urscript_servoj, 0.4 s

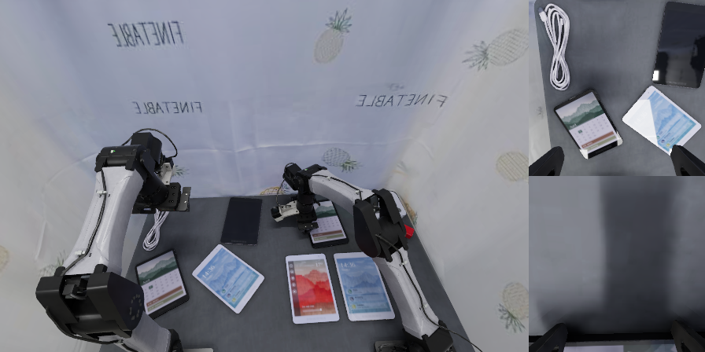R joints 30 141 119 -67 0 -67, 417 -73 13, 1 1 -100, 99 11 1, 91. L joints 2 94 103 -85 2 2, 328 320 249, 23 0 -97, -1 -100 0, 92. Camera -76 54 812, 67 0 -74, -3 -100 -3
servoj([0.5156, 2.4580, 2.0838, -1.1702, 0.0078, -1.1702]) # right
rq_move(3) # right
servoj([0.0397, 1.6349, 1.7891, -1.4848, 0.0290, 0.0409]) # left
rq_move(0) # left

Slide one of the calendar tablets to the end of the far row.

servoj([0.4809, 2.4351, 2.0379, -1.1569, 0.0135, -1.1619]) # right
rq_move(0) # right
